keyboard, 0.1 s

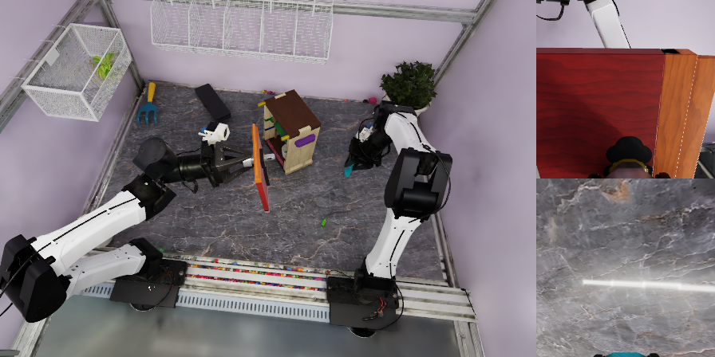R 290 798 514, -31 95 1, 92 31 -24, 21. L -35 538 357, 99 -14 8, -14 -99 0, 28. Camera 888, 2 87 50, 100 -2 0

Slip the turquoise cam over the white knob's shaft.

R> a6 r9 w2 i3 q3 x21 L> x28
